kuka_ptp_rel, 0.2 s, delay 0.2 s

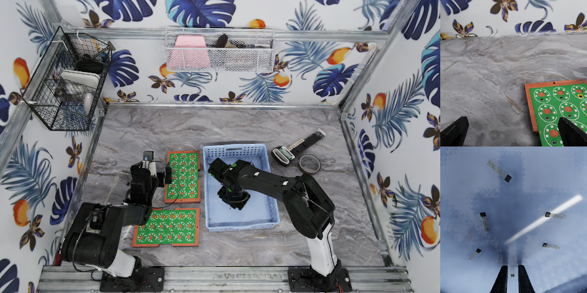R joints 47 119 84 -56 1 84, 260 -26 23, -1 -1 -100, -59 -80 2, 12. L joints -8 89 22 46 -6 0, 387 269 93, 92 -3 -38, -5 -100 -3, 94. Camera -110 43 981, 55 -2 -84, 0 -100 2

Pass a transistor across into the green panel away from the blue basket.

R: PTP_REL {A1 0.01, A2 0.05, A3 -0.03, A4 0.08, A5 -0.01, A6 0.00}
R: GRIP(12.1)
